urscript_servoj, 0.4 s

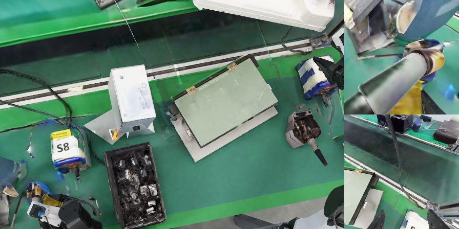R joints -35 108 98 -46 -49 -51, 448 -386 251, 74 40 -54, 50 -86 4, 59. L joints 22 80 3 39 -30 -22, 214 408 35, 45 72 -53, 85 -53 1, 57. Camera 186 55 1177, 19 -4 -98, -19 -98 0
servoj([-0.6089, 1.8784, 1.7091, -0.8026, -0.8475, -0.8862]) # right
rq_move(96) # right
servoj([0.3813, 1.4005, 0.0610, 0.6798, -0.5206, -0.3824]) # left
rq_move(101) # left

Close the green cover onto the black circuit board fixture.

servoj([0.2270, 1.1497, 0.0405, 0.3992, -0.6130, -0.4711]) # left
rq_move(82) # left
